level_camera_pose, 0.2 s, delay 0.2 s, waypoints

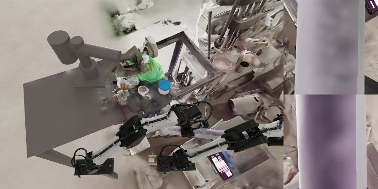R 724 927 244, 38 92 -1, -9 3 -100, 56. L 280 932 285, 48 86 -16, -10 -13 -99, 55. Camera 967, -1 86 50, 100 1 0
R681732311538592499491503400056 L570733321548586484490487401055

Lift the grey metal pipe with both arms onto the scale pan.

R688728315547588508494513401015 L577728324555583494494497400014
